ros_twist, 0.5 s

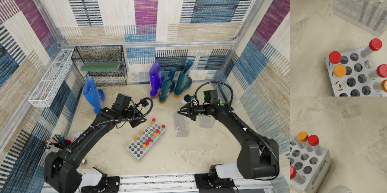R 327 -147 205, 28 83 -48, 94 -34 -4, 14. L 284 69 221, 31 -64 -70, -88 -47 5, 35. Camera -107 58 887, 63 -1 -78, -3 -100 -1

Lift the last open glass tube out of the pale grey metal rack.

right_twist: {linear: {x: 0.008, y: -0.139, z: -0.037}, angular: {x: -0.01, y: 0.00, z: -0.43}}
right_gripper: {position: 0.010}
left_twist: {linear: {x: -0.020, y: -0.008, z: -0.051}, angular: {x: 0.15, y: 0.08, z: 0.24}}
left_gripper: {position: 0.036}
